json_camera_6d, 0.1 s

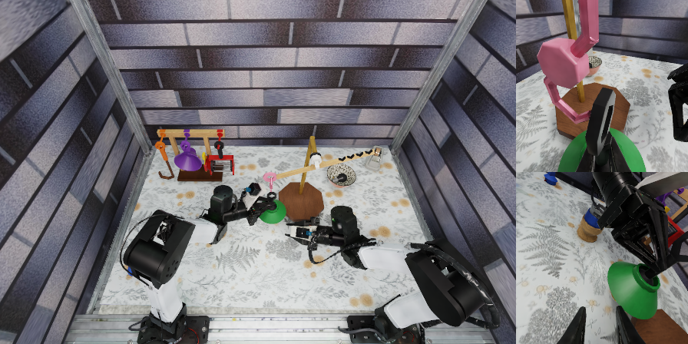R 103 190 853, -88 -3 47, 13 -97 18, 30. L 40 106 888, 91 -17 39, 38 72 -58, 13. Camera 893, 0 -63 -78
{"right": {"position": [0.103, 0.190, 0.853], "rotation": [-0.450, -0.223, -0.865, 0.132, -0.974, 0.183], "gripper": 0.030}, "left": {"position": [0.040, 0.106, 0.888], "rotation": [0.180, -0.673, -0.718, 0.384, 0.720, -0.578], "gripper": 0.013}}

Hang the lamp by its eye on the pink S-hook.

{"right": {"position": [0.103, 0.190, 0.853], "rotation": [-0.451, -0.224, -0.864, 0.132, -0.974, 0.183], "gripper": 0.030}, "left": {"position": [0.040, 0.106, 0.890], "rotation": [0.183, -0.681, -0.709, 0.380, 0.714, -0.587], "gripper": 0.000}}
